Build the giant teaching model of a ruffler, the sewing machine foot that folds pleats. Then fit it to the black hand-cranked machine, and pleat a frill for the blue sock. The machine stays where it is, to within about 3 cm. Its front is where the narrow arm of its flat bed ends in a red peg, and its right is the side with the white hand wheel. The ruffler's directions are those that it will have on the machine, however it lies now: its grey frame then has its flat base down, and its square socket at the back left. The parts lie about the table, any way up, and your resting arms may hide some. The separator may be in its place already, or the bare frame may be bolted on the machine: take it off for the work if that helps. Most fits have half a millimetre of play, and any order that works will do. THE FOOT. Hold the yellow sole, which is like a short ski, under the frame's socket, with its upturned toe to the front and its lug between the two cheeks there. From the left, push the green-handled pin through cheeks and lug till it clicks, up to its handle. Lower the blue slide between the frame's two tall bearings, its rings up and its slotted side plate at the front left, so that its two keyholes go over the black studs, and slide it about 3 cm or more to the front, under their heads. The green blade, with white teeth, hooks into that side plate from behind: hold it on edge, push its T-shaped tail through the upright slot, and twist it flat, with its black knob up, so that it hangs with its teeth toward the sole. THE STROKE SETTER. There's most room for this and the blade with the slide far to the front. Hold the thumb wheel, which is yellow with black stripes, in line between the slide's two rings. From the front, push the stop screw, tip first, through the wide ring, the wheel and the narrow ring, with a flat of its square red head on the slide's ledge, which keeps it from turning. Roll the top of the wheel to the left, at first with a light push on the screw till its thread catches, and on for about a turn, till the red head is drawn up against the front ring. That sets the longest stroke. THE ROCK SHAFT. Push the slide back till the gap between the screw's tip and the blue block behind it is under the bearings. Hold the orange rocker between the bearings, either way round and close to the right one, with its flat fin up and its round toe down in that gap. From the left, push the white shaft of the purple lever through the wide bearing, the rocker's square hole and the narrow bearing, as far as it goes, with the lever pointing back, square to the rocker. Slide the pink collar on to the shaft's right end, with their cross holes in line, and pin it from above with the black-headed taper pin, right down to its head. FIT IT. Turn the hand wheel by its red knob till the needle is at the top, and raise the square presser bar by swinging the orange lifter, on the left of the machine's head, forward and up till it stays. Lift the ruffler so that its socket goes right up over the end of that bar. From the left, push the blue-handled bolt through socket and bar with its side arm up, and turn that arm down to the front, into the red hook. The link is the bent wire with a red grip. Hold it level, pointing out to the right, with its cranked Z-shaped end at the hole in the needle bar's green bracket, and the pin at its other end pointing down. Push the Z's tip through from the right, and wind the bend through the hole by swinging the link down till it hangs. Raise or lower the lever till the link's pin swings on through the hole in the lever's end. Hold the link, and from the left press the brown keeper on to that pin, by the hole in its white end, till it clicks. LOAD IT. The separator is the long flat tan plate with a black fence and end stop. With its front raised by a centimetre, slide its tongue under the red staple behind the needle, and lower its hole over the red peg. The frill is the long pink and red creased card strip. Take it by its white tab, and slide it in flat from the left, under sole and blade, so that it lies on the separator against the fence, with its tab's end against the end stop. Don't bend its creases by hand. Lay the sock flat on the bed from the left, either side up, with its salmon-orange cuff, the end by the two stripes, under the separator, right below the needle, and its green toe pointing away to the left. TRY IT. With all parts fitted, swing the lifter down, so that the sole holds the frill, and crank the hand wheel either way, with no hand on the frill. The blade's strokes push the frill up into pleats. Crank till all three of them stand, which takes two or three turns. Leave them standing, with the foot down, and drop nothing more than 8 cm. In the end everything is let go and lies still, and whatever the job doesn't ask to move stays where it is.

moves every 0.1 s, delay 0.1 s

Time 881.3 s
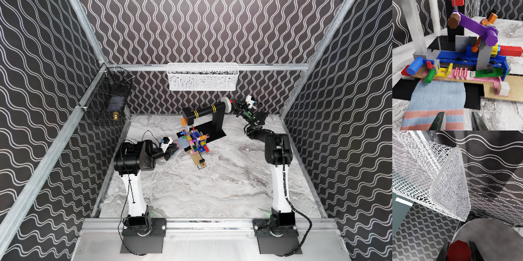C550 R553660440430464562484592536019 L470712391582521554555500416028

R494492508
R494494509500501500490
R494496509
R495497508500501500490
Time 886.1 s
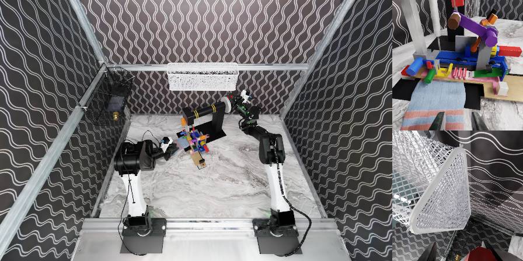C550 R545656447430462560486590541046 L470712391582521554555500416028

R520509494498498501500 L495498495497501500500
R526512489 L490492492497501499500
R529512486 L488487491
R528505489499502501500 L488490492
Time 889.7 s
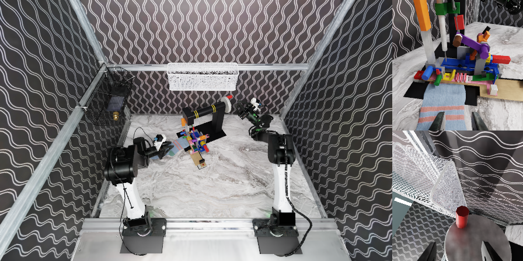C550 R561664439430465562485592536046 L464702388582521554555500416028

R499503500
R500503500
R500503500
R500503500
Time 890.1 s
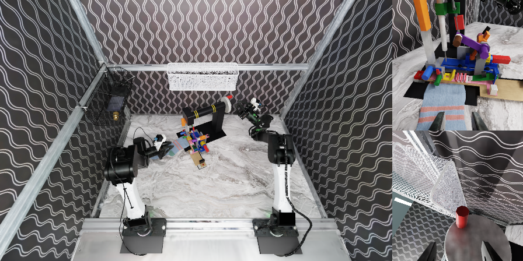C550 R561664439430465562485592536046 L464702388582521554555500416028

R500503500
R500503500
R500502500
R499503500
R500502500
R500502500
R500502500
R499502500
R499502500
R500503500
done
